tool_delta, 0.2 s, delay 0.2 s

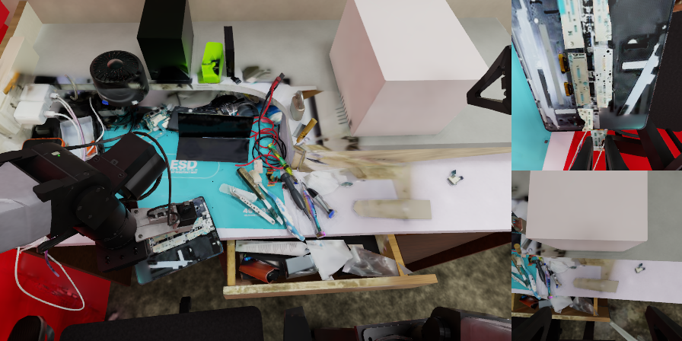R 325 243 247, -5 88 48, 100 1 9, 92. L -183 508 119, -2 100 -2, 35 -1 -94, 13. Camera 553, 4 88 47, 100 -5 0

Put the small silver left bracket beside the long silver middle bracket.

R500500500 L502506519500501497498
